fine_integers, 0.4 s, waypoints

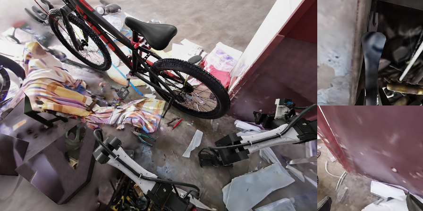R 185 -478 309, 83 -4 -56, -4 -100 1, 92. L -176 10 130, -1 -9 -100, -97 23 -1, 15. Camera -156 38 916, 51 3 -86, 6 -100 0
18546,-47795,30907,27478,-422,14666,9159,-17624,1032,13037,19145,-24105,1045,1517

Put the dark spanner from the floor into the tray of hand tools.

18548,-47795,30920,27473,-423,14674,9180,-20152,568,11285,16935,-24947,1276,0
